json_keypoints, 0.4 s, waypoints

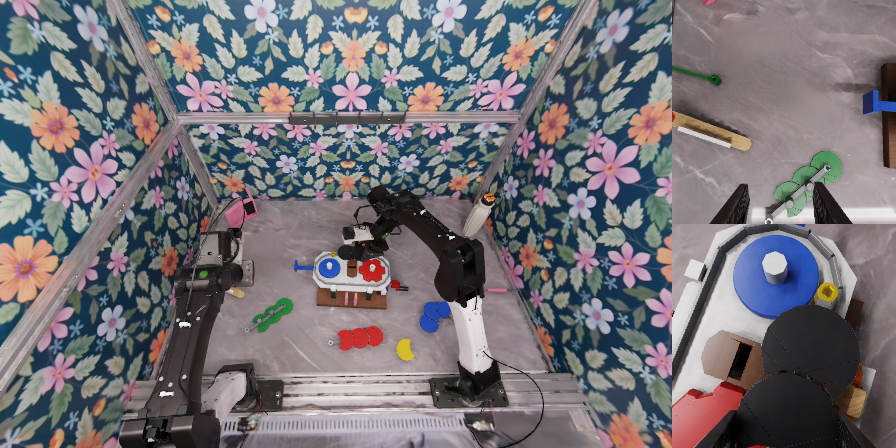R 386 -27 127, -13 49 -86, 97 23 -1, 59. L 269 315 212, 57 0 -82, 0 -100 0, 41. Camera -119 62 883, 64 -1 -77, -1 -100 0
{"right": {"points": [401.5, -85.6, 231.0, 347.8, -36.2, 127.8, 425.0, -18.1, 126.8]}, "left": {"points": [200.8, 314.5, 311.0, 268.8, 283.9, 212.1, 268.8, 345.1, 212.1]}}

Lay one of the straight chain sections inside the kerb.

{"right": {"points": [402.0, -86.4, 227.7, 352.6, -35.6, 124.3, 423.1, -19.3, 123.9]}, "left": {"points": [200.7, 314.4, 311.1, 268.7, 283.2, 212.3, 268.8, 345.4, 212.3]}}
